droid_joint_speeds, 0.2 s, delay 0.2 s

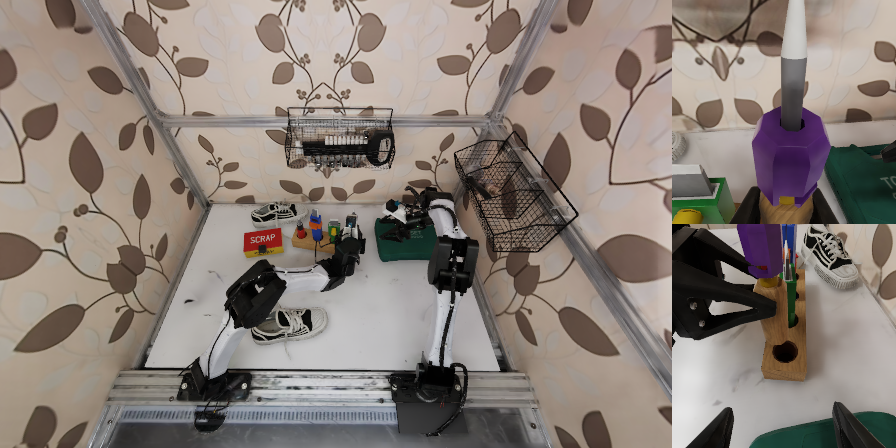R joints -7 135 121 -76 -58 -89, 472 -213 157, 10 85 -52, 99 -13 -2, 68. L joints -52 131 88 32 -42 -8, 466 -104 169, 98 -16 -14, -16 -99 2, 30. Camera -123 -57 912, 63 1 -77, 1 -100 -1

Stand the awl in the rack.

[0.00, 0.00, 0.00, 0.00, 0.00, 0.00, 0.27, 0.00, 0.09, -0.04, 0.12, -0.01, -0.01, 1.00]
